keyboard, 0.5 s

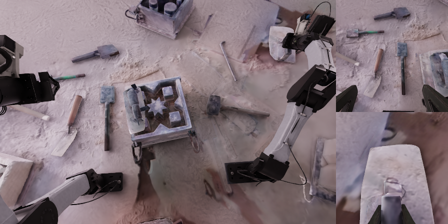R 603 735 588, 12 74 66, 98 0 -18, 26. L -348 425 194, -4 87 49, 99 -1 10, 92. Camera 773, 0 96 28, 100 0 0

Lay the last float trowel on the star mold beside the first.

R> a36 r32 s29 q1 x26
